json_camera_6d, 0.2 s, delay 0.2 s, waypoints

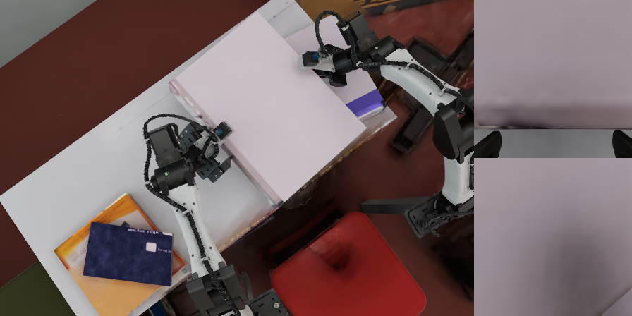R 196 -221 1242, -69 19 69, -11 -98 16, 0. L -52 -34 1149, 49 -36 80, 66 75 -7, 94. Camera 1283, 0 -11 -99
{"right": {"position": [0.196, -0.221, 1.242], "rotation": [-0.712, -0.038, -0.701, -0.109, -0.980, 0.164], "gripper": 0.000}, "left": {"position": [-0.052, -0.034, 1.149], "rotation": [0.576, -0.557, -0.598, 0.658, 0.751, -0.066], "gripper": 0.094}}

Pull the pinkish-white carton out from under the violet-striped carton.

{"right": {"position": [0.088, -0.127, 1.192], "rotation": [-0.614, -0.066, -0.787, -0.128, -0.975, 0.182], "gripper": 0.000}, "left": {"position": [-0.087, 0.007, 1.125], "rotation": [0.567, -0.422, -0.708, 0.575, 0.818, -0.028], "gripper": 0.094}}
